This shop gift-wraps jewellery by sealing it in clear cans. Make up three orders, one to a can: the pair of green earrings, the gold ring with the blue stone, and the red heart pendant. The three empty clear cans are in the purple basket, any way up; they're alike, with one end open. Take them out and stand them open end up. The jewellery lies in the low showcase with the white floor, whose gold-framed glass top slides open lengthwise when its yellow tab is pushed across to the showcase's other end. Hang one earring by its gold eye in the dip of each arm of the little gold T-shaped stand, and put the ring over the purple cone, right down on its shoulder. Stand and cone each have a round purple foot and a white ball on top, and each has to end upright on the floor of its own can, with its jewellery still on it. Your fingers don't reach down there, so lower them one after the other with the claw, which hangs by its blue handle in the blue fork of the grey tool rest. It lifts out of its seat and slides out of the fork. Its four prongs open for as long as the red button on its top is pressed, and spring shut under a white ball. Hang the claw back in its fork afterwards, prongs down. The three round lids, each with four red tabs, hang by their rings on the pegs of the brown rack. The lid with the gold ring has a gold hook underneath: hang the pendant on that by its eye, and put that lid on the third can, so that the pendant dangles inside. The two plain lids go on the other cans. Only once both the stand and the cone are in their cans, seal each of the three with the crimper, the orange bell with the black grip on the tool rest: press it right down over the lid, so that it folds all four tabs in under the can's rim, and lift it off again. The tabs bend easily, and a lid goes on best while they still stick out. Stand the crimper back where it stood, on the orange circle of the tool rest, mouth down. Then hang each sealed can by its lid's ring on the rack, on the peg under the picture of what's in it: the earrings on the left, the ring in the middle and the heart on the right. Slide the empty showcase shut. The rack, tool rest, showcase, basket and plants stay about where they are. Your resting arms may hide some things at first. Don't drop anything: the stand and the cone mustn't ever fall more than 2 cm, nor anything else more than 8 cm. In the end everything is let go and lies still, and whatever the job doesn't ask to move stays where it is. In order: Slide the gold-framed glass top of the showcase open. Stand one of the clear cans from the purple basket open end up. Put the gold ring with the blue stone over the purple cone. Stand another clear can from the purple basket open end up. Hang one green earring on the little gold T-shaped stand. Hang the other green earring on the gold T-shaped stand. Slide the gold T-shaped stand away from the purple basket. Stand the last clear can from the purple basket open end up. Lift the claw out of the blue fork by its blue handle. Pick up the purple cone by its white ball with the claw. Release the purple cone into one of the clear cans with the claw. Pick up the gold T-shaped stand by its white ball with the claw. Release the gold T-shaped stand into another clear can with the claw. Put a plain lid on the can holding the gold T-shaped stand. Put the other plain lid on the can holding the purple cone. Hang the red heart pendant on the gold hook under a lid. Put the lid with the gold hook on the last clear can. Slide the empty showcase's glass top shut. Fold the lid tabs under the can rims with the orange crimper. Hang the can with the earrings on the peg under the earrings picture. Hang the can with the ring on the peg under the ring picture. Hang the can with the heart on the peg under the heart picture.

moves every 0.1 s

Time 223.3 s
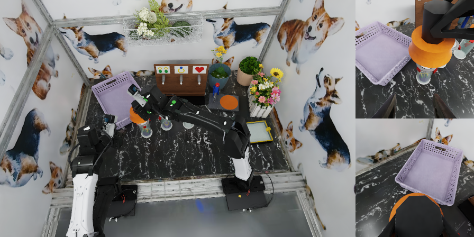C558 R448681379431558544552497586045 L431691357531550581594498465047

R502500499
R502501499
R502501499
R502501499
R502500499
hold
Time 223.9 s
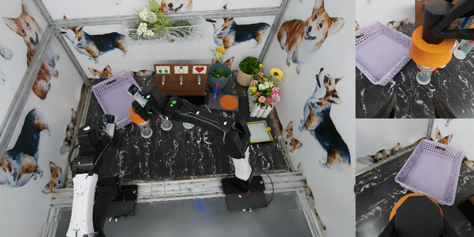C558 R449681379431558544552497586045 L431691357531550581594498465047

hold
hold
R501502500
R500502500
R500502500
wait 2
R509501505499502499490 L504503505
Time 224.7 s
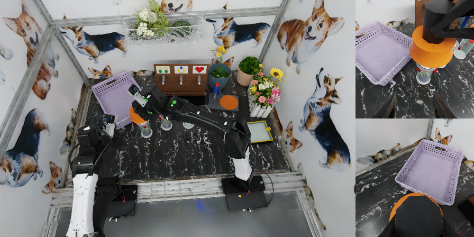C558 R449681379431558544552497586045 L431691357531550581594498465047

R517501510499504499490 L507505509
R536502518499508499490 L516512520
R552501526500511500490 L520516529
R562500530500513501490 L526519533502496501500
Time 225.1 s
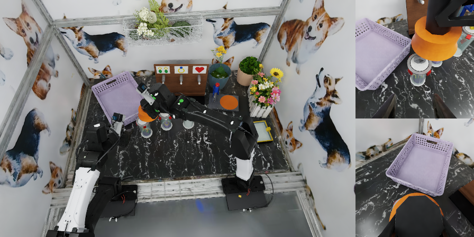C558 R461683384436560548558496582045 L438697361535554577592497460047

R562497529501513502490 L527516535504494500500
R545496521502510503490 L521506530506493499500
R531498514501507502490 L513498525508492498500
R513499508501504502490 L503491518508492497500
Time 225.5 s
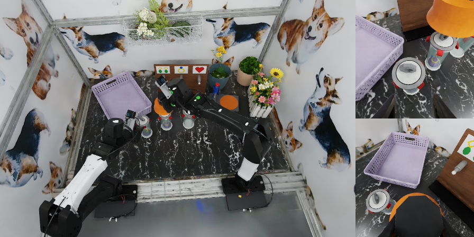C558 R477682391442559556567496574045 L447705368534556576592498461047

R502501504 L499490512507493498500
R499501503 L497490508506495498500
R498500503 L498494505504497499500
R499500503 L498496504503498499500
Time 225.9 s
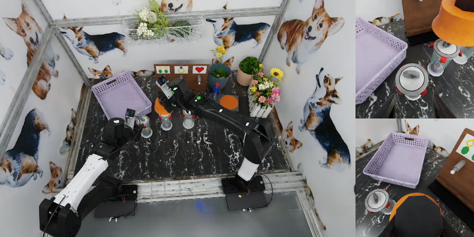C558 R477682391442559556567496574045 L446703370532553579593498464047

R498500502 L498497503
R499501502 L498497502
R499501501 L499498501
R499502501
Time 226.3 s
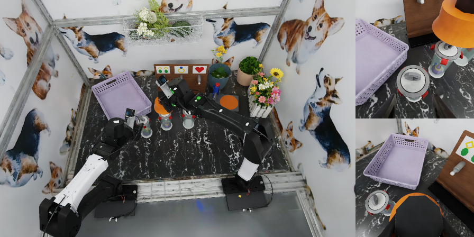C558 R477682392441558557568496574045 L446703371531551580594498465047

R499502500
R500502501
R500502501
R500502500
R499502500
R500502500
R500505500 L501500503
R500508500 L501501506
